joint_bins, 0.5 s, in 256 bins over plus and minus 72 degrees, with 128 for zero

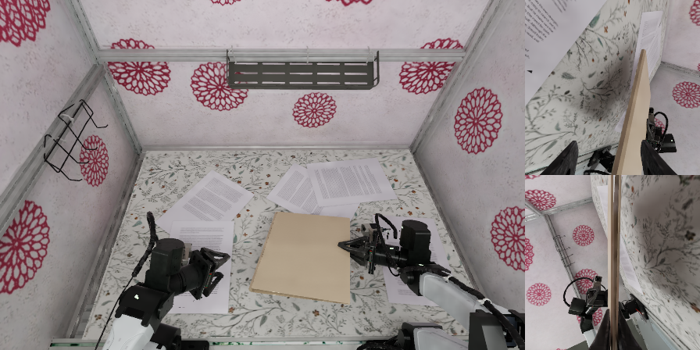R joints -2 66 19 11 -65 74, 243 -157 130, 36 90 -25, -36 -12 -93, 6. L joints -14 33 25 -34 29 -79, 183 171 139, 51 -64 -58, 52 -32 80, 58. Camera -131 70 883, 64 -1 -77, -1 -100 0

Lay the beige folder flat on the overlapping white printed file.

141 162 146 155 129 148 0 145 160 135 156 147 128 159
